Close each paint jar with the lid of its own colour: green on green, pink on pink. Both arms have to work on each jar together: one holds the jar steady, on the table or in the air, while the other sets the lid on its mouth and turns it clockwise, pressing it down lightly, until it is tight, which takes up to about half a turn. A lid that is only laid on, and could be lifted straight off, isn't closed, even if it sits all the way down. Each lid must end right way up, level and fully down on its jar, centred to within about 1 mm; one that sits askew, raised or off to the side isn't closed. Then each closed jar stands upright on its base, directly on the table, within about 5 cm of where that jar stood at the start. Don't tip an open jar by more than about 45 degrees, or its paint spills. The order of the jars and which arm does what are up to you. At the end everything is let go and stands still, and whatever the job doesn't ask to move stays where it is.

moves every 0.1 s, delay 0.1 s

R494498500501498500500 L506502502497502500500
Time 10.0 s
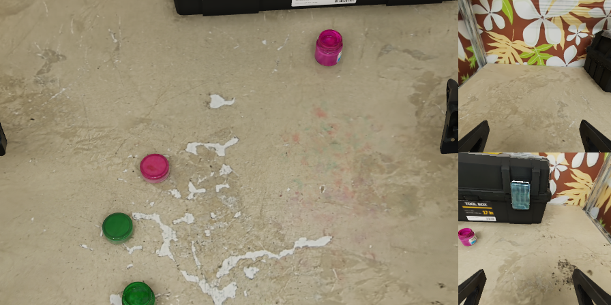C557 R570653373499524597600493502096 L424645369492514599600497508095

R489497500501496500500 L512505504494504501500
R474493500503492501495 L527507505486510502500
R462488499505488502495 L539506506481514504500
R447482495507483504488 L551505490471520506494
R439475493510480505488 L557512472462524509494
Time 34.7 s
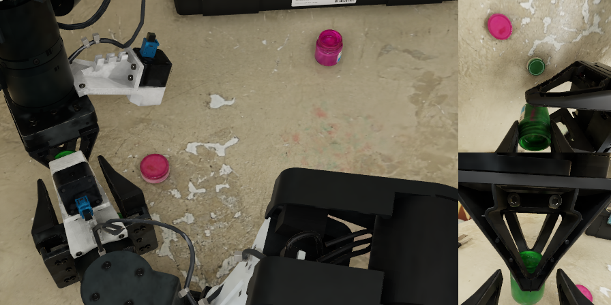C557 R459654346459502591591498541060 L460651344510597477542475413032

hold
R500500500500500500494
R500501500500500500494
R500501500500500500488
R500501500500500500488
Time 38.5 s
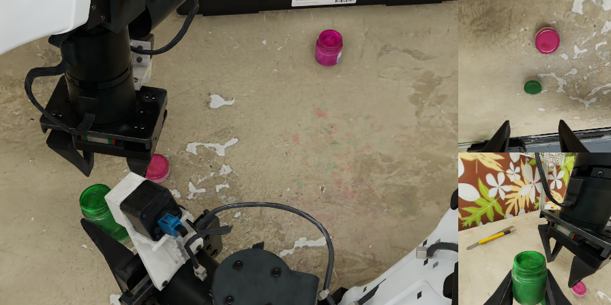C557 R471641325421505561560498580033 L470660344497599486600503498051

R508493473499484502500 L504518500514449500500
R507492479500488502500 L502515500512460499500
R506490485500491503500 L501510502510473499500
R506490488500493503500 L500507501508482499500
R505491492500496503500 L501503502507489499500
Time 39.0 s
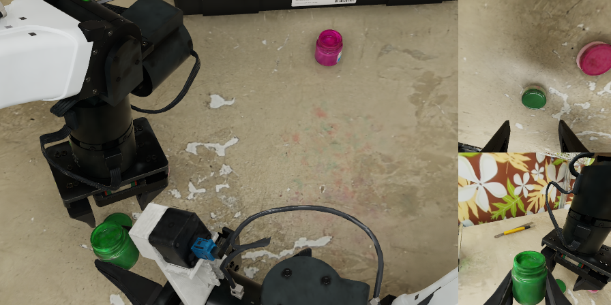C557 R473641318412506548548498588033 L470668341498600493590505544051

R505492494500497503500 L500501501507494499500
R504493496500498503500 L500499501506497499500
R505492497 L499497501505499499500
R504491497500499503500 L499496502505499499500
R504491498500500503500 L498495502504500499500
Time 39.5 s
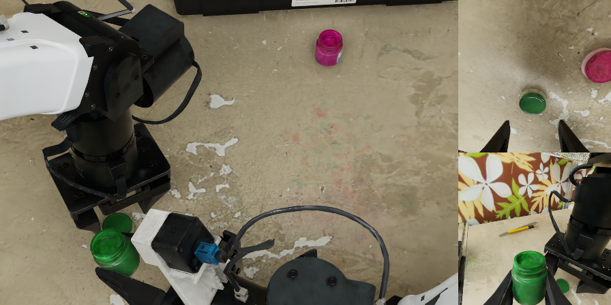C557 R473641317411506546546498589033 L470669341498600496587503548051

R503492498 L498495501504500499500
R502495499 L498495501504500500500
R502497500 L498496501503500500500
R501497500 L499498501
R500497500
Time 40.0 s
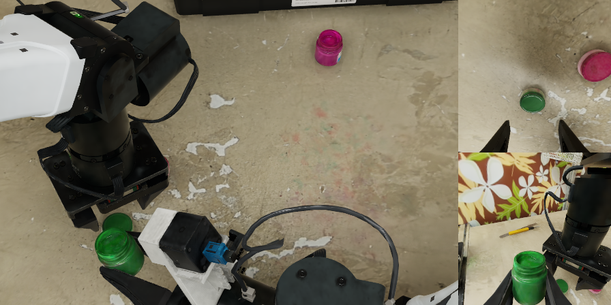C557 R474640317411505546546498589033 L470668341499600499587502549051

R500498500
hold
hold
hold
hold
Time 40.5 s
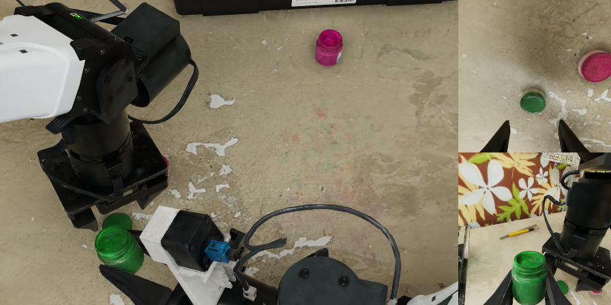C557 R474639317411504546546499589033 L470668341498600499587502549051

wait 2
L500503501
L499506501
L498512502
L498516503
L498518504
L499518504
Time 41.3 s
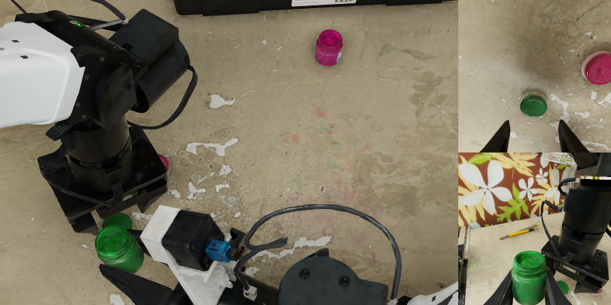C557 R474639317411504546546499589033 L470670341499600500587501549051

L499518503
L498517503
L498514503
L498512502
L497510501
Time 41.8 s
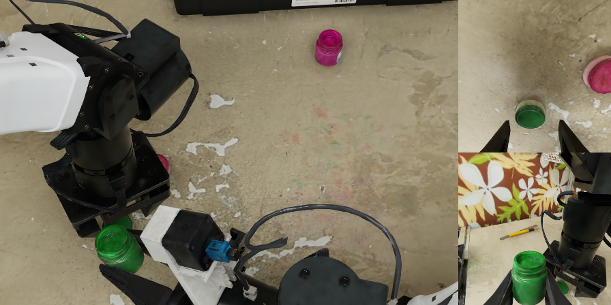C557 R474639317411504546546499589033 L470673342500600501587500549051

L497510501
L496509500
L496509500
L496507500
L497504500
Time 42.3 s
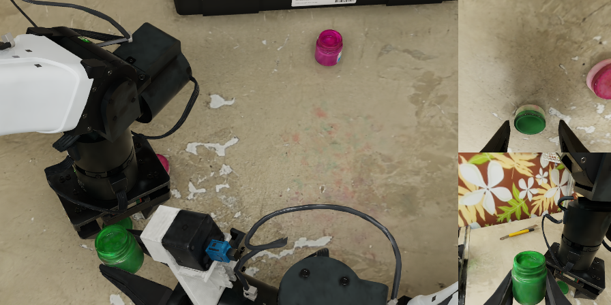C557 R474639317411504546546499589033 L469675342499600499587501549051

hold
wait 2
L500501500
L500502500
L500502500
hold
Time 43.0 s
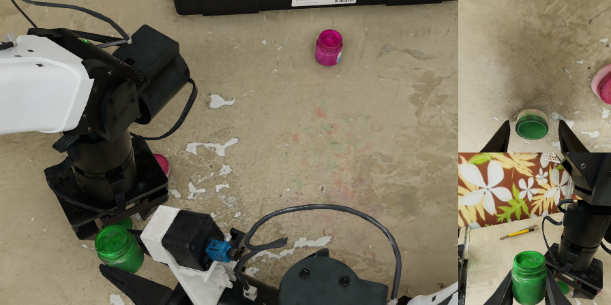C557 R474639317411504546546499589033 L469676342498600499588502548051

L500501500500500500463
L500501500500500500463
L500500500500500500480
L500500500500500500482
L500500500500500500482
L500500500500500500482
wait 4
L500494500
L501487500500499500490
R497501505500502500500 L502471504500492499490
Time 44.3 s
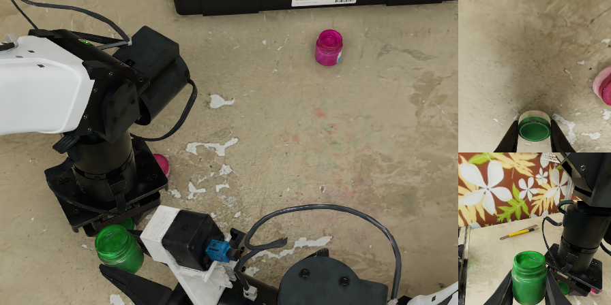C557 R474639317411504546546499589032 L469676342498600499588502548034

R493501510500505500500 L503455508499485499490
R485502523500512501500 L507435521498469498490
R477499535501518502500 L508424527496456498490
R472505549502527503500 L500420524491444499490
R473511558502534502500 L490428513484437500490
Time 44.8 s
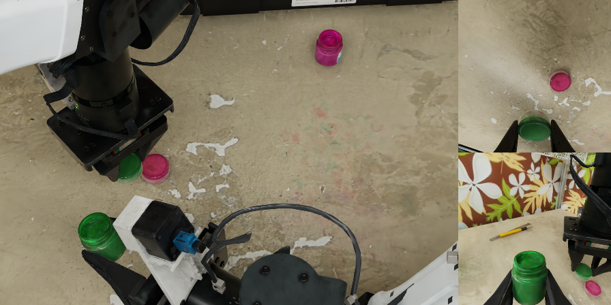C557 R465644327421505561561498579032 L473650357505600502560495580034

R480518556501537502500 L471451487478440501490
R488519551501536502500 L459468467475444500490
R498517539501531501500 L461488455476457501490
R503515531501525501500 L472492458482467500490
R505511521501519501500 L489495469489480500490
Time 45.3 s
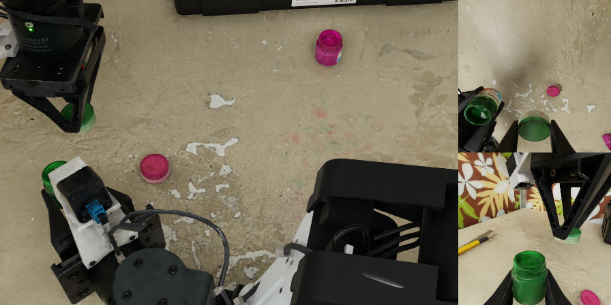C557 R458652342446503584584498554032 L459644353506598483507516598034

R504507516501515501500 L498498478492489499490
R502503510501511501500 L503498486495494499490
R501500508501508501500 L503498488496496499490
R501498505500505501500 L503496491497497499490
R500498504500503501500 L504495492498498499490
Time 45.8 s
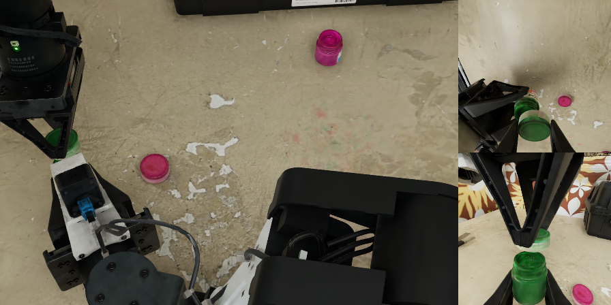C557 R459655346458502591591498542032 L458645349507597478500522597034

R499498503 L504494493
R498498502 L504494493
R498498502 L503494493
R498498502 L503494493
R498499501 L502494494
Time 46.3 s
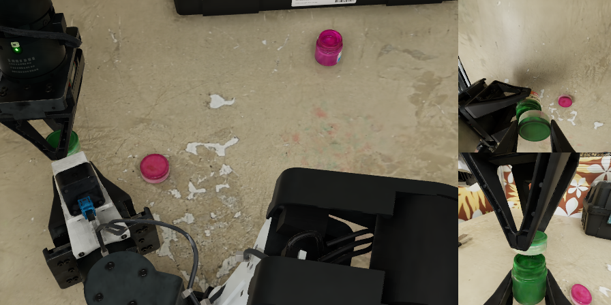C557 R459654346459502591591499541032 L458645348508597477498523597034

L501494494
L501495495
R500503501 L501495497
R500503501 L500496498
L500498499
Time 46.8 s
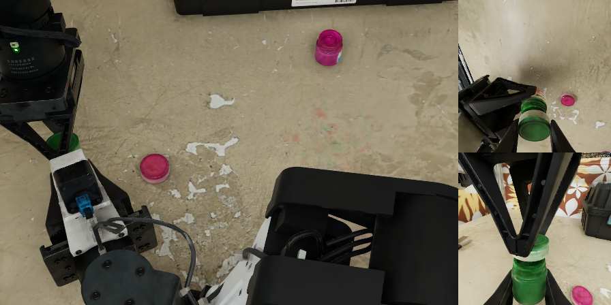C557 R459654346459502591591498541032 L459644347508597476498524597034

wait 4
L500502501
L500504501
L500507500
L501510499
L501513499
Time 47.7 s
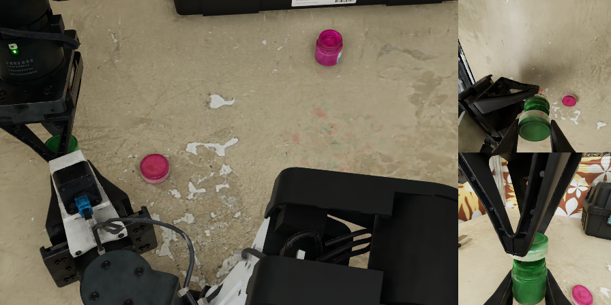C557 R459654346459502591591498541032 L458645346508597475498525597034

L503514501
L503514502
R500497500 L503515501
R500494500 L502514500
R500493500 L501513498
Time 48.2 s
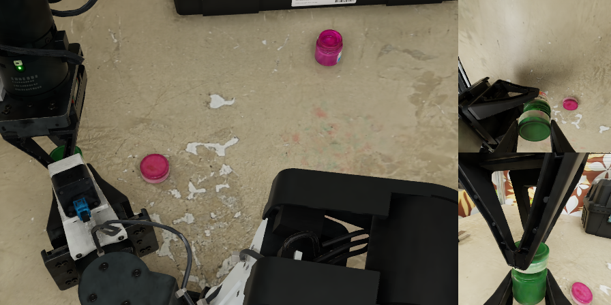C557 R459656346459504591591496541032 L459649346509597478498522598034

R500492500501500503500 L501510496
R500491500501500503500 L501509496
R500491500501500503500 L501509496499513498490
R500492500501500503500 L501509496500527495490
R500491500501500503500 L501509496502547490490
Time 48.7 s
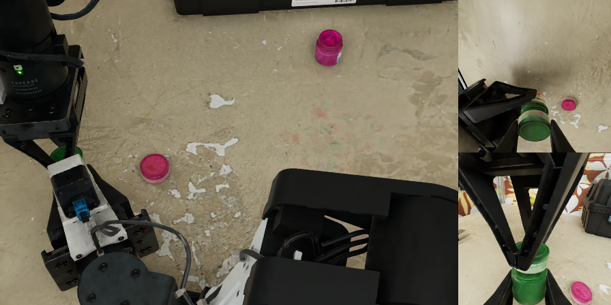C557 R459657346459504591591495541033 L459649346509597480505520598034

R500492500501500503500 L501509496503563487490
R500492500501500503500 L501508495504573485490
R500494500 L501508495504578484490
R500494500 L500508495505580483490
R500495500 L500508495505582483490
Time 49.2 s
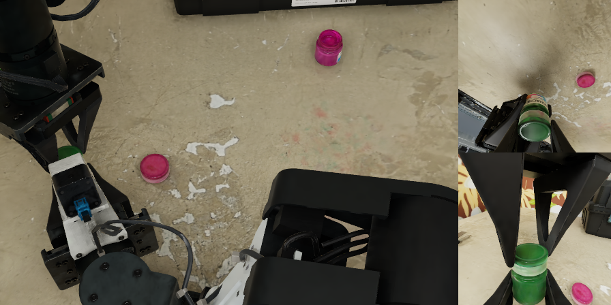C557 R459656346459503591591497541033 L459649346509598480582504557034

R500495500 L499508495505583483490
R500496500 L499508495505583483490
R500496500 L499508495505583483490
R500496500 L498509495505583483490
R500497500 L498508496505583483490
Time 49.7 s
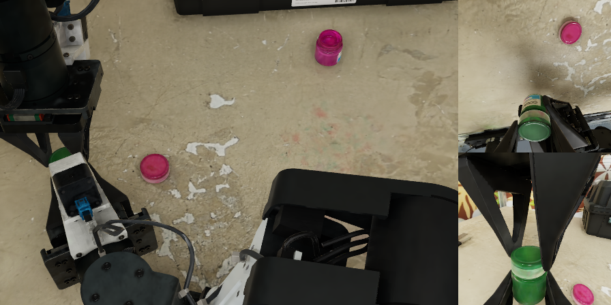C557 R459655346458502591591498542033 L460649346510598480592484465034

L498508497505583483490
L497508497506583483490
L497508498506583483490
L497508498506583483490
L498508498506583484490
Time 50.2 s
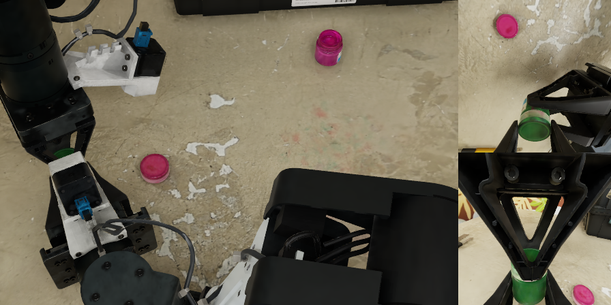C557 R459655346458502591591498542033 L459649345510597480528478407034

L498508499505574486490
L497508499504566488490
L496508500502546492490
L495508500501530496490
R497501500 L493505499499521499490
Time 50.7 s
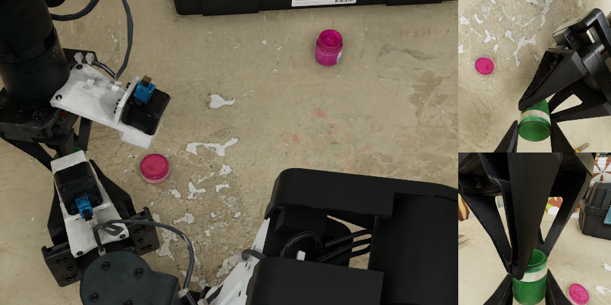C557 R460655346461502592592497539033 L460649345513597480464486408034

R497501499 L493502499499516501490
R497501499 L493499500498513501490
R497502499 L493497500498511502490
R497504499 L493498500498510502490
R498508499 L494500501498510502490
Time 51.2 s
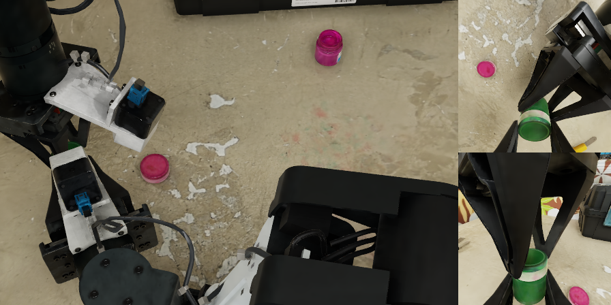C557 R459652346460501592592499540033 L460647345512597480460486410034

R499510499 L495502501498510501490
R500511499 L495504501498509501490
R501512499499500497500 L496504501498509500490
R501512499499500497500 L496505501498509500490
R501511499499500497500 L496505501498509500490
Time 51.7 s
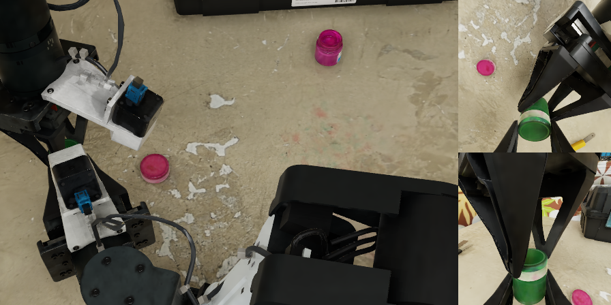C557 R459652346460500592592500540033 L459646345511597479458486410034

R501511499499500497500 L496504501498508500490
R501511499499500497500 L496504500499507500490
R501510499499500497500 L497503500500505501490
R501508499500500497500 L497501500500503501490
R501507499500500497500 L497500500
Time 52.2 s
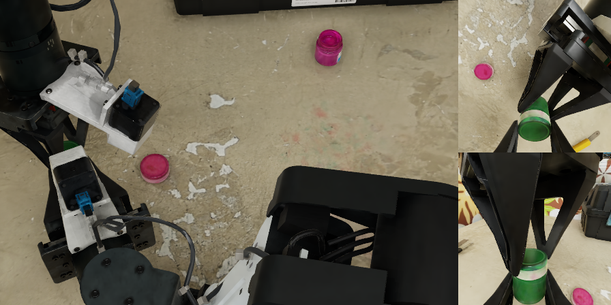C557 R459653346460500591591500540033 L459647345511597477452485414034

R501507500500500497500 L498500500
R502506500500500497500 L498499500
R502506500499501497500 L498499500
R502505500499501497500 L498499500
R502505500499501497500
R502505501499501497500
R502505500499501497500
R502505500499501497500
R502505500499501497500
R502505501500501497500
R502505500500501497500
